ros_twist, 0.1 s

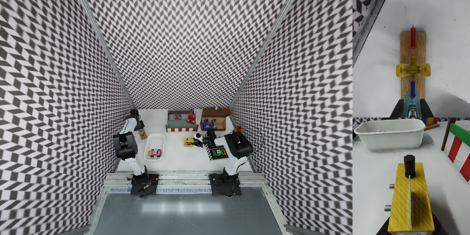R 289 -78 55, 8 94 -34, 100 -9 0, 34. L 403 418 110, 31 17 -94, 47 -88 0, 18. Camera -112 59 896, 63 1 -77, 0 -100 -1

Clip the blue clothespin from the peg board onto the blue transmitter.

right_twist: {linear: {x: 0.005, y: 0.007, z: 0.113}, angular: {x: 0.00, y: 0.00, z: 0.00}}
right_gripper: {position: 0.000}
left_twist: {linear: {x: 0.005, y: 0.001, z: 0.000}, angular: {x: 0.00, y: 0.00, z: 0.00}}
left_gripper: {position: 0.013}
